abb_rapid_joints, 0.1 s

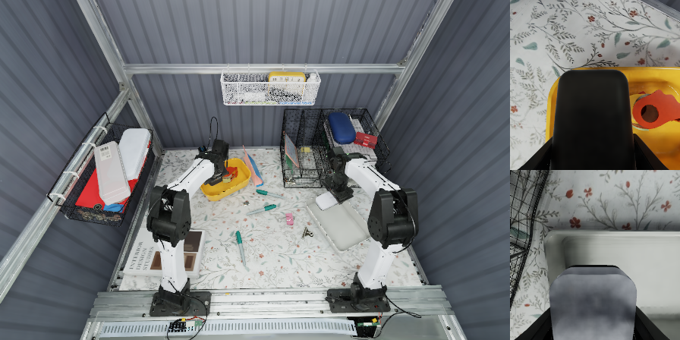R joints 5 109 87 -65 10 70, 370 -295 101, 6 -16 -98, -91 -42 1, 59. L joints -16 116 95 -45 -24 -42, 478 235 120, 46 27 -84, 52 -85 1, 62. Camera -123 55 895, 63 -1 -78, -2 -100 0
T_ROB_R: MoveAbsJ [5.4,108.8,87.0,-65.0,9.9,70.3], vmax, fine, tool0;
T_ROB_R: g_MoveTo 59.5;
T_ROB_L: MoveAbsJ [-16.3,115.8,95.2,-45.0,-24.2,-41.6], vmax, fine, tool0;
T_ROB_L: g_MoveTo 62.5;

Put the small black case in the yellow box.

T_ROB_R: MoveAbsJ [5.3,108.9,86.5,-64.2,9.8,70.3], vmax, fine, tool0;
T_ROB_R: g_MoveTo 18.4;
T_ROB_L: MoveAbsJ [-16.2,116.1,94.6,-44.4,-23.9,-41.5], vmax, fine, tool0;
T_ROB_L: g_MoveTo 20.8;
